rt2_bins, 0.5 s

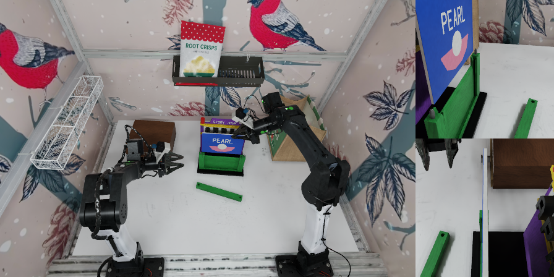R 418 -63 262, 6 83 -55, 100 -8 -1, 4. L 354 154 180, 13 -99 -9, -99 -13 3, 34. Camera -128 72 919, 63 -3 -78, -2 -100 2

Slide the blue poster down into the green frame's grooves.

0 127 126 119 129 131 128 255 128 128 128 128 128 128 159
